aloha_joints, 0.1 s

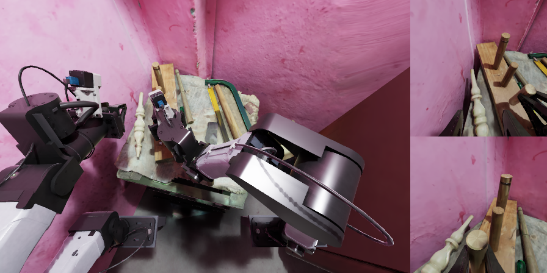R joints 56 116 48 57 25 6, 343 140 123, 85 50 -16, 50 -87 -3, 18. L joints 2 46 30 -13 6 3, 301 231 191, 87 -8 -48, -9 -100 1, 45. Camera 54 0 561, 40 -1 -91, 0 -100 1
[0.036, 0.805, 0.524, -0.222, 0.111, 0.051, 0.48, 0.978, 2.023, 0.846, 0.998, 0.442, 0.108, 0.20]

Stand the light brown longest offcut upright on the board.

[0.036, 0.805, 0.524, -0.222, 0.111, 0.051, 0.49, 0.980, 2.067, 0.816, 1.015, 0.442, 0.114, 0.00]
